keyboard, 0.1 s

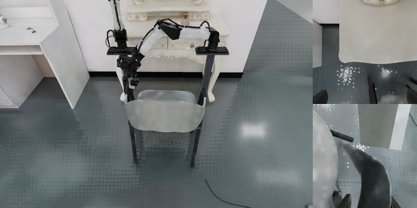R -205 749 908, -25 83 -50, -91 -38 -17, 41. L -279 277 1428, 2 87 49, 100 0 -4, 94. Camera 597, -2 69 72, 100 3 0

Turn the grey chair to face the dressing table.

R> q1 x41
